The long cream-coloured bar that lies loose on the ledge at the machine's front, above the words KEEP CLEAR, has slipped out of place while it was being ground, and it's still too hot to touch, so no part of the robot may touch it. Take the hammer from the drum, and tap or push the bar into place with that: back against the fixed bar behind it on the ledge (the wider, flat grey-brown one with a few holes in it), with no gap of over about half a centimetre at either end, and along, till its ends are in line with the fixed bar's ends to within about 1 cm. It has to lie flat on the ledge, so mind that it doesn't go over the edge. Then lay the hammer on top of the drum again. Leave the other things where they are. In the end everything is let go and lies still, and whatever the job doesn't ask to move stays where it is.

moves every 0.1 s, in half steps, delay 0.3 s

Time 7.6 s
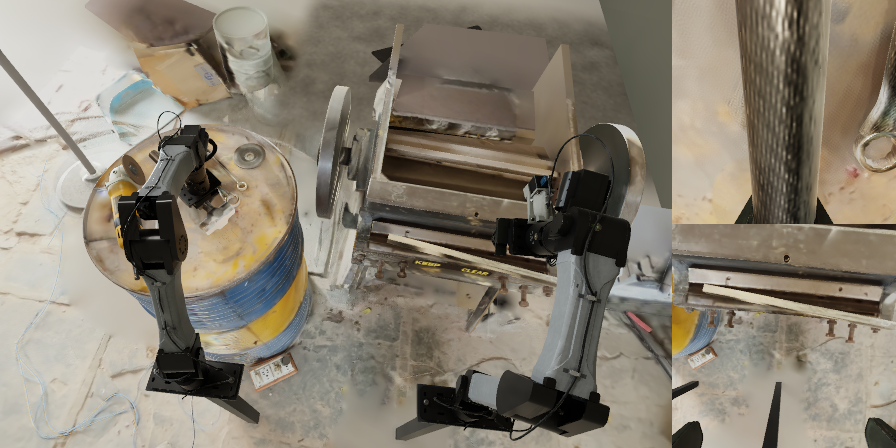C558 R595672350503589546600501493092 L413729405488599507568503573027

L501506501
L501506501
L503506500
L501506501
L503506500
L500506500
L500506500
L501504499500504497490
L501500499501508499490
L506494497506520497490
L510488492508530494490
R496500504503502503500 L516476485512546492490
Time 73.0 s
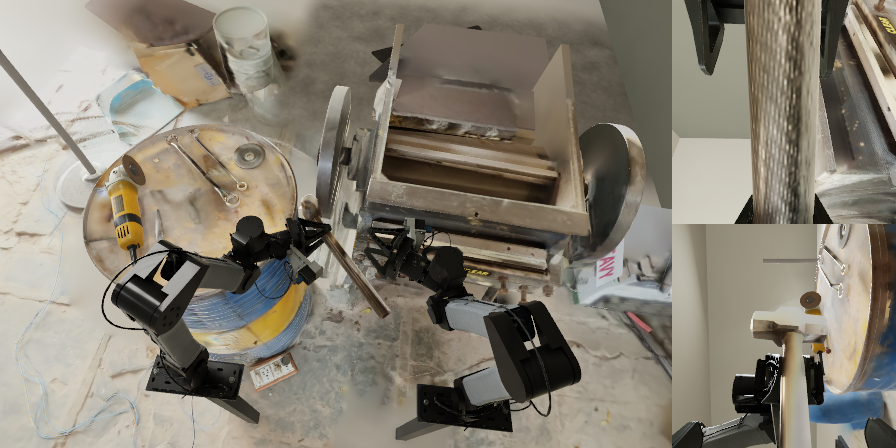C558 R522699364416502554502600500092 L501702371594503533499600495027

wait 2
L496500502
L492500503
L481500507497500500490
L469500510494498500490
L457500512479494500490
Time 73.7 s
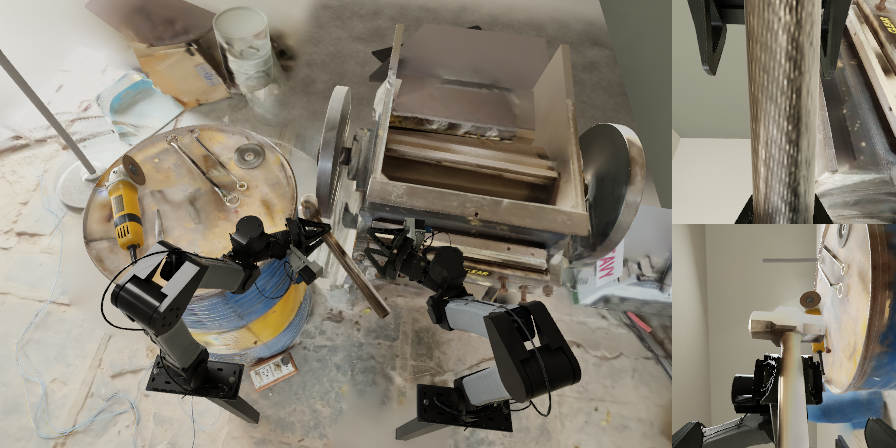C558 R522699363416502554502600499092 L501701371594503533499600495027

L450504511466490499490
L438506514443480494490
L427508518424472491490
L413512524407460486490
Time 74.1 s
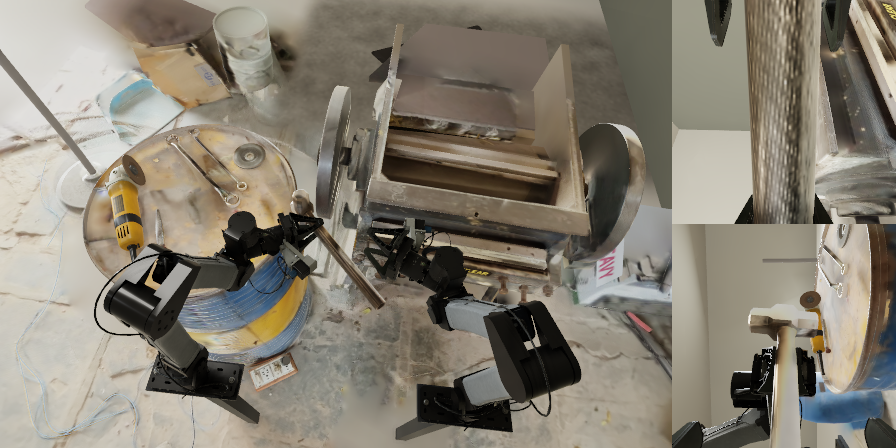C558 R522699363416502554502600499092 L497700374593503537499600494027

L404508535401450481490
L396500546402440474490
L395488553408436471490
L396486552411432468490
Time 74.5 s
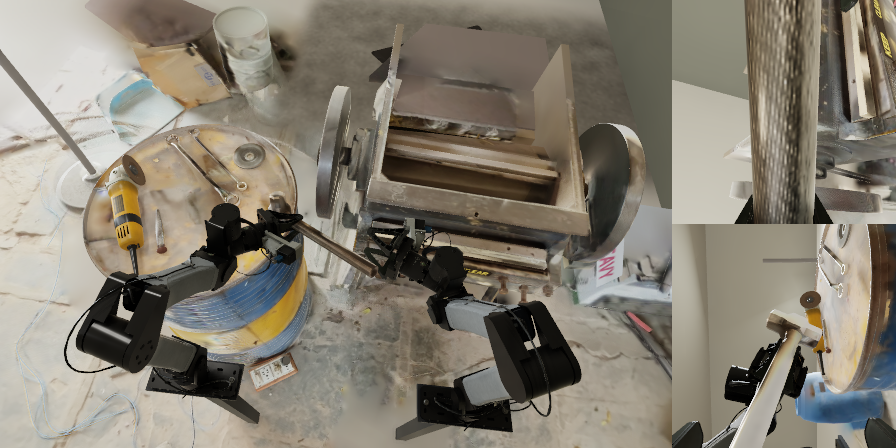C558 R522699363416502554502600499092 L482702377584523549504588453027

L402488549415430466490
L407494546420428463490
L413500545423426463490
L416514548426422463490
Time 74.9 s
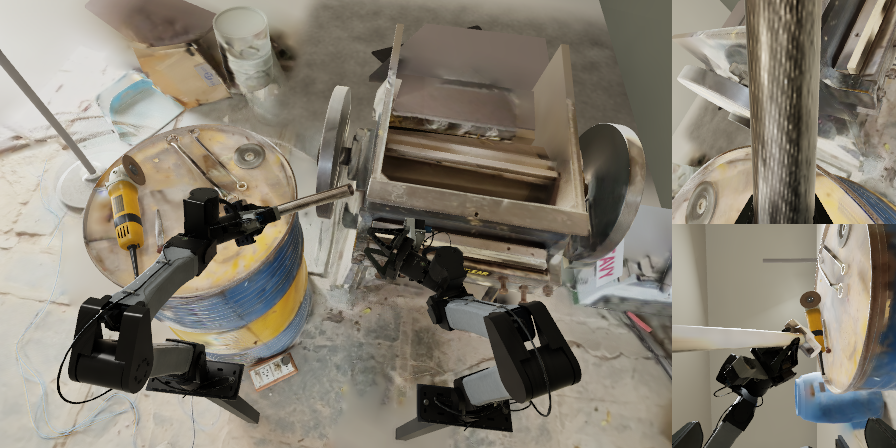C558 R522699363416502554502600499092 L462705385562547562537552423027

L419534551425418464490
L420552547426412466490
L421560542426408468490
L426564541433404472490
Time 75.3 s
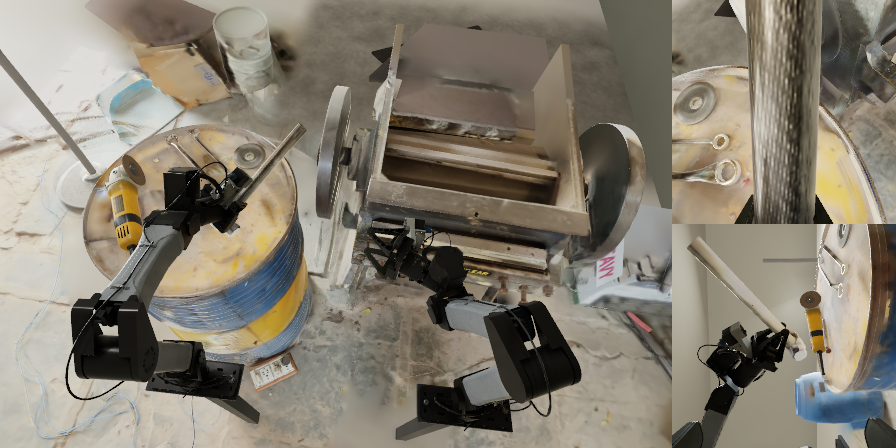C558 R522699363416502554502600499092 L444702392540565565575517436027

L428564540438400476490
L432570536442398480490
L432578530444394484490
L436590523447394490490
